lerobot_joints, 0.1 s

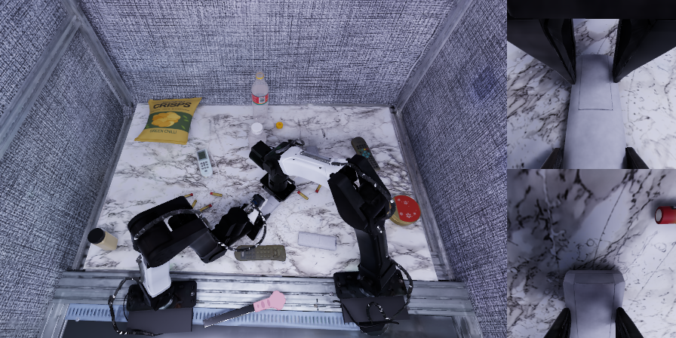R joints 40 119 86 -57 0 87, 296 -59 30, 0 -1 -100, -74 -68 1, 34. L joints -54 110 23 58 -6 -3, 242 -2 12, 59 -63 -50, -73 -68 0, 44. Camera -100 20 882, 51 0 -86, -5 -100 -3
{"right_j1.pos": 39.7, "right_j2.pos": 119.3, "right_j3.pos": 85.7, "right_j4.pos": -57.2, "right_j5.pos": -0.5, "right_j6.pos": 87.1, "right_grip.pos": 37, "left_j1.pos": -54.3, "left_j2.pos": 109.9, "left_j3.pos": 23.0, "left_j4.pos": 57.5, "left_j5.pos": -6.4, "left_j6.pos": -2.7, "left_grip.pos": 48}

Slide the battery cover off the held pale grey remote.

{"right_j1.pos": 39.6, "right_j2.pos": 121.8, "right_j3.pos": 83.5, "right_j4.pos": -57.1, "right_j5.pos": -0.8, "right_j6.pos": 86.9, "right_grip.pos": 32, "left_j1.pos": -54.3, "left_j2.pos": 109.9, "left_j3.pos": 23.0, "left_j4.pos": 57.5, "left_j5.pos": -6.3, "left_j6.pos": -2.7, "left_grip.pos": 22}
